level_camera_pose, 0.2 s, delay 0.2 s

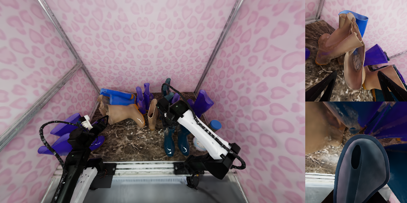R 101 570 276, 4 97 22, 98 -7 16, 39. L -343 567 306, 19 21 96, 68 -73 2, 93. Camera 799, -1 77 64, 100 1 0
R525643319504597522598493516039 L414642326519521596568427502093

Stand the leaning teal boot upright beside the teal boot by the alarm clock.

R526645320507597522599490513000 L414643327519522596568427504093
